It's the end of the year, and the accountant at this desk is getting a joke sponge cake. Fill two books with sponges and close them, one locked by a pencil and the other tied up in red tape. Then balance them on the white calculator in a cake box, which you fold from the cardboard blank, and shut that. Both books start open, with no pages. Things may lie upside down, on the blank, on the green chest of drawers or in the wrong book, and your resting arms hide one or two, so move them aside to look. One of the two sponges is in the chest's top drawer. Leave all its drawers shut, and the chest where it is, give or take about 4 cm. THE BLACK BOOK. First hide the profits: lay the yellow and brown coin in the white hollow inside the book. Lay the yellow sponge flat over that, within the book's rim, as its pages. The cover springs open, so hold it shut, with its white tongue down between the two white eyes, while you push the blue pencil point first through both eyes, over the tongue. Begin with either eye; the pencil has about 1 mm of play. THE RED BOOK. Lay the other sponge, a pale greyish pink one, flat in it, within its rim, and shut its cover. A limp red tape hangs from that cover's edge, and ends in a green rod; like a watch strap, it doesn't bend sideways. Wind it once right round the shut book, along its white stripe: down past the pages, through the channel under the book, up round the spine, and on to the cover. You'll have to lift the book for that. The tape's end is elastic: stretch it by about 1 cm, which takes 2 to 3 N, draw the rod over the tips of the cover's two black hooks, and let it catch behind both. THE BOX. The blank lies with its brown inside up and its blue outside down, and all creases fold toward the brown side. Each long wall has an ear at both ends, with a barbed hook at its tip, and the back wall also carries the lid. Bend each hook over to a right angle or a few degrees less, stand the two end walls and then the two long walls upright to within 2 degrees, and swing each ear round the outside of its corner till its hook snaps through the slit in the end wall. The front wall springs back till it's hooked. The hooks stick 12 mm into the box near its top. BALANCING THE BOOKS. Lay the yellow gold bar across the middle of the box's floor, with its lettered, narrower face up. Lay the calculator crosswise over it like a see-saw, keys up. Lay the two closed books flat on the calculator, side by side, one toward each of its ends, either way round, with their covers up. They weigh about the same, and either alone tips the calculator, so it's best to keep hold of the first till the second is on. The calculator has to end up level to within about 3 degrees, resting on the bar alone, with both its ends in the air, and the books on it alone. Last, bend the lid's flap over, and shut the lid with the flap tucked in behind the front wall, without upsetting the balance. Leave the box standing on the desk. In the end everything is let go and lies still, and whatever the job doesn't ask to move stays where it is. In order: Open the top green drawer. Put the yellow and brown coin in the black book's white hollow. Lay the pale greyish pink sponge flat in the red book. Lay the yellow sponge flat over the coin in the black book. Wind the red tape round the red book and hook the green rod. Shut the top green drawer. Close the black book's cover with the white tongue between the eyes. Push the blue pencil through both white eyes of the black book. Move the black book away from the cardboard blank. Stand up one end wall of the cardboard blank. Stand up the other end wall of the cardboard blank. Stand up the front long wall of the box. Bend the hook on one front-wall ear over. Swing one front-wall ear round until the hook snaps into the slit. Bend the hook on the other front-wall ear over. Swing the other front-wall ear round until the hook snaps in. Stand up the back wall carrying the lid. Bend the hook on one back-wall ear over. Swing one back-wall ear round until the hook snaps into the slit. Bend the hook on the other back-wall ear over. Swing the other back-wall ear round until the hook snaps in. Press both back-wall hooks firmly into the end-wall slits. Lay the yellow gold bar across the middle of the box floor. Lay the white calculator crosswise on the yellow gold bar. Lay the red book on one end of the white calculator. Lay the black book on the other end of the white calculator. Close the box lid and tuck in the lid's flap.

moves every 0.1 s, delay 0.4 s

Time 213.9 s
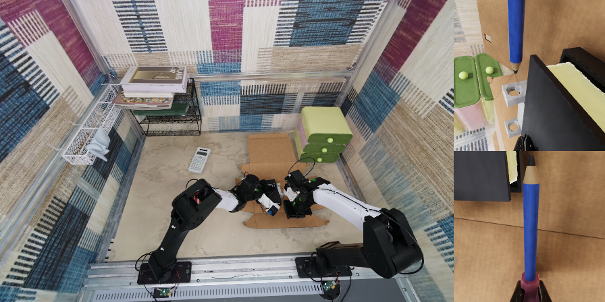C551 R563713326485599494598515508012 L554713362583540538463591484000

R498499506503498499490 L494512495496500505500
R498499506502498499490 L494512495496500505500
R498499506502498499490 L494512495496500505500
R498499506503498499490 L494512495496500505500
R498499506503498499490 L494512495496500505500
R498499506502498499490 L494512495496500505500
R498499506502498499490 L495512495496500505500
R498499506502498499490 L495512495496500505500
R498499506503498499490 L494512495496500505500
R498499506503498499490 L494512495496500505500
R498499506502498499490 L494512495496500505500
R498499506502498499490 L494512495496500505500
R498499506502498499490 L494512495496500505500
R498499511503498500490 L494512495496500505500
R498498516503498500490 L494512495496500505500
R498498519504498500490 L494512495496500505500
R497498521504498500490 L494512495496500505500
R498498520504498500490 L494512495496500505500
R499499520504498500490 L494512495496500505500
R499499520504498501490 L494512495496500505500
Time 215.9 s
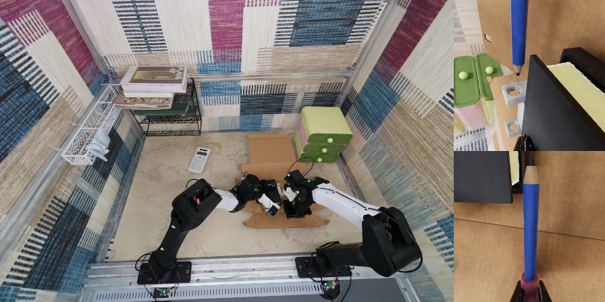C551 R563713327486599494598515509012 L554713362583540538463591484000

R499499519504498501490 L494512495496500505500
R499499517504498500490 L494512495496500505500
R500499515504499500490 L494512495496500505500
R501500510503499499490 L494512495496500505500
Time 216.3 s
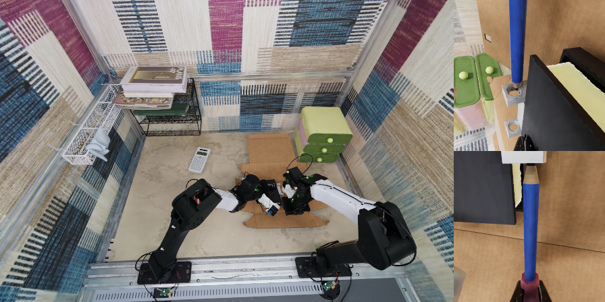C551 R562713330486599494598515510012 L554713362583540538463591484000

R502501506503500499490 L494512495496500505500
R502501505502500498490 L494512495496500505500
R502501505 L494512495496500505500
R502501505 L494512495496500505500
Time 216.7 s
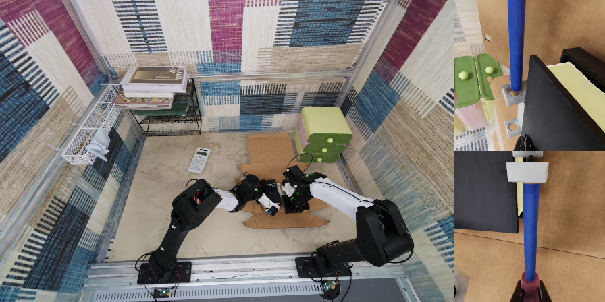C551 R562713332485599494598516511012 L554713362583540538463591484000

R503501505 L494512495496500505500
R503501506 L495512495496500505500
R502501506 L494512495496500505500
R502501505 L494512495496500505500
R502501505 L494512495496500505500
R503501506 L494512495496500505500
R503501506 L494512495496500505500
R502501506 L494512495496500505500
R502501505 L494512495496500505500
R502501505 L494512495496500505500
R502501506 L494512495496500505500
R500500509503501499490 L494512495496500505500
R498499512503502499490 L494512495496500505500
R497499514503502499490 L494512495496500505500
R496499517503503499490 L494512495496500505500
R497499520503502498490 L495512495496500505500
R497500522503501499490 L494512495496500505500
R498500523503500499490 L494512495496500505500
R499500522503500499490 L494512495496500505500
R499500518503500500490 L494512495496500505500
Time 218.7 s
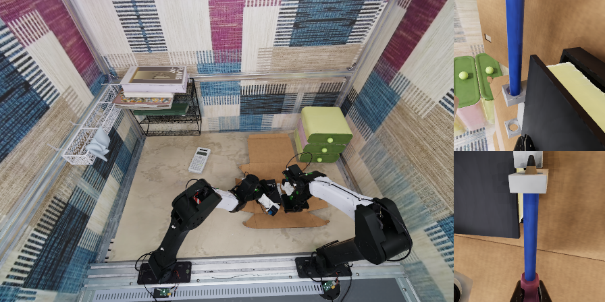C551 R562713333485599494598516509012 L554713362583540538463591484000

R499500517503499500490 L494512495496500505500
R499500517503499500490 L494512495496500505500
R499500518503498500490 L494512495496500505500
R500500515503498500490 L494512495496500505500
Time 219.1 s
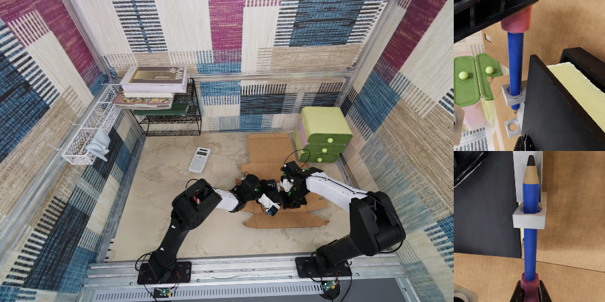C551 R561713337486599494599515509012 L554713362583540538463591484000

R500500512503498500490 L495512495496500505500
R500500507503499499490 L494512495496500505500
R500500505 L494512495496500505500
R500500505 L494512495496500505500
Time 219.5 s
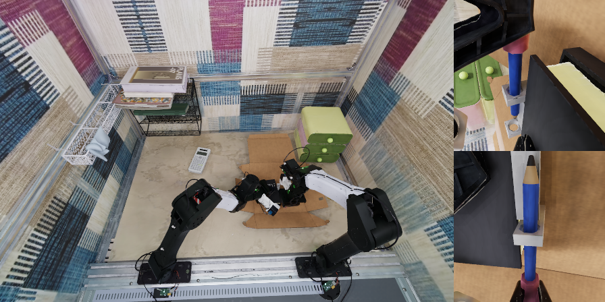C551 R561713340486599494599515508012 L554713362583540538463591484000

R500500505 L494512495496500505500
R501500505 L494512495496500505500
R501500505 L494512495496500505500
R501500505 L494512495496500505500
R501500505 L494512495496500505500
R501500505 L494512495496500505500
R501500505 L494512495496500505500
R501500504 L494512495496500505500
R501500502 L494512495496500505500
L494512495496500505500
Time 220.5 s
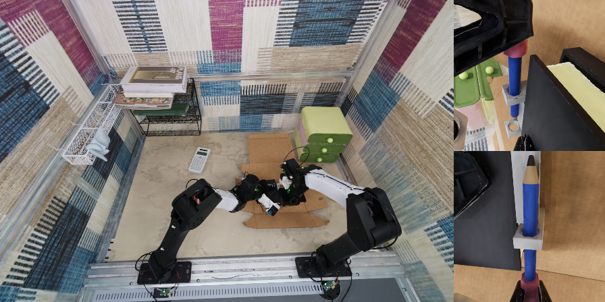C551 R561713340486599495599515509012 L554713362583540538463591484000

L495512495496500505500
L495512495496500505500
L494512495496500505500
L494512496496500505500
R500500503500498500508 L494512495496500505500
R500500506500497500500 L494512495496500505500
R499500509 L495512495496500505500
R498500512 L494512495496500505500
